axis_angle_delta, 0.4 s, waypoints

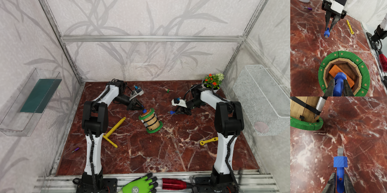R 412 -151 59, -2 71 -71, 100 1 -1, 12. L 393 72 139, -20 -88 -44, -89 -2 45, 14. Camera -124 66 885, 63 -1 -78, -1 -100 1

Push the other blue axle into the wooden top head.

right position: 0.0 0.0 0.0; gripper: 0.0
left position: 1.0 1.5 -2.3; rotation: 0.99 -0.10 -0.13 10.8; gripper: 0.0
